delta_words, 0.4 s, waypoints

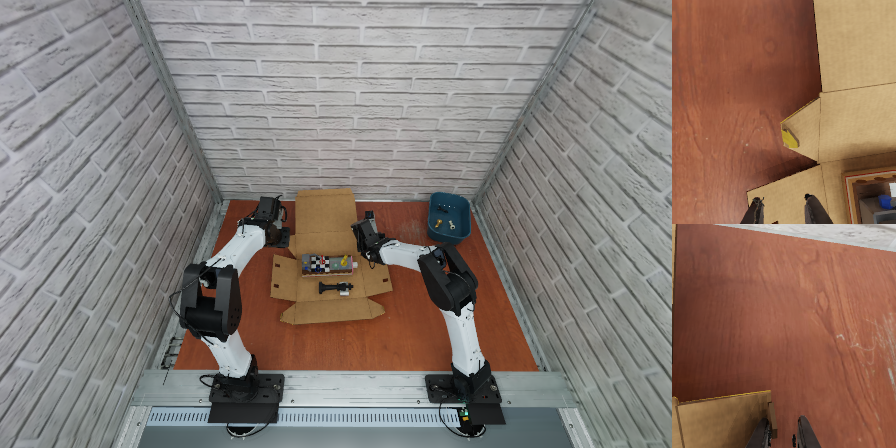R 148 847 626, 17 62 76, 98 -19 -7, 17. L -188 773 557, 3 87 49, 100 -1 -5, 22. Camera 901, 1 78 63, 100 -1 0

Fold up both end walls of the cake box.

R left 2 up 20 near 31 tipnear 3 ccw 2 tipleft 6 L left 16 down 9 near 28 tipnear 4 tipright 14 open 5
